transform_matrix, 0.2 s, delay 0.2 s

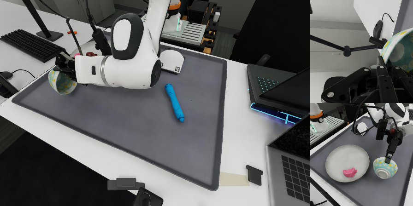R 736 -123 136, 16 -97 -19, -6 19 -98, 6. Camera 900 303 421, -51 -22 -83, -42 91 2
matrix: -0.985 -0.062 0.159 0.736 -0.168 0.187 -0.968 -0.123 0.030 -0.980 -0.194 0.136; gripper: 0.006

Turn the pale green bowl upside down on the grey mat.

matrix: -0.986 0.002 0.167 0.748 -0.167 -0.029 -0.986 -0.131 0.003 -1.000 0.029 0.124; gripper: 0.000
